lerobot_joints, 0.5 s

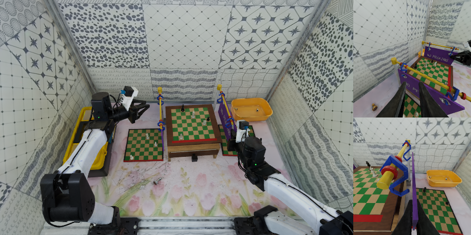R joints 21 60 29 17 16 3, 352 -219 219, 96 8 -27, 8 -100 1, 5. L joints 0 84 68 -1 52 16, 421 183 324, 59 -79 -18, -80 -60 0, 24. Camera -99 49 879, 63 -1 -78, 0 -100 1
{"right_j1.pos": 21.0, "right_j2.pos": 59.9, "right_j3.pos": 28.6, "right_j4.pos": 16.6, "right_j5.pos": 16.2, "right_j6.pos": 3.0, "right_grip.pos": 6, "left_j1.pos": 0.1, "left_j2.pos": 84.4, "left_j3.pos": 67.7, "left_j4.pos": -1.2, "left_j5.pos": 51.8, "left_j6.pos": 15.9, "left_grip.pos": 28}

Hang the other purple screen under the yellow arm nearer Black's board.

{"right_j1.pos": 23.9, "right_j2.pos": 60.7, "right_j3.pos": 30.2, "right_j4.pos": 16.8, "right_j5.pos": 18.9, "right_j6.pos": 4.4, "right_grip.pos": 0, "left_j1.pos": 0.1, "left_j2.pos": 84.4, "left_j3.pos": 67.7, "left_j4.pos": -1.2, "left_j5.pos": 51.8, "left_j6.pos": 15.9, "left_grip.pos": 29}
